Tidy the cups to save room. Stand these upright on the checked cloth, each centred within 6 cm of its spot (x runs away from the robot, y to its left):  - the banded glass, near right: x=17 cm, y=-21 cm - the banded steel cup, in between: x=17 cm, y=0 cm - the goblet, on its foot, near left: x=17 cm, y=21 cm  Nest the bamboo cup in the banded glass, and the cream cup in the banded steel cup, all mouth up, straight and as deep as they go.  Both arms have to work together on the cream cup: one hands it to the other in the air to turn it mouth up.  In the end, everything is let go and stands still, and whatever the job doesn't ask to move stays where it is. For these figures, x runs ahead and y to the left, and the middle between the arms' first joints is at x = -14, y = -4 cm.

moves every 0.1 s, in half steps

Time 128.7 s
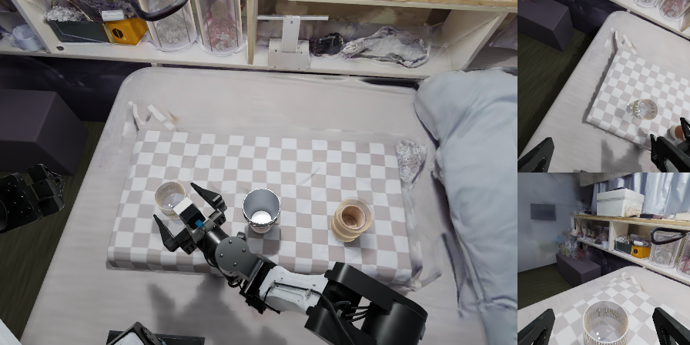C564 R457660311429494570570496571094 L412622299491579560593486533094

done
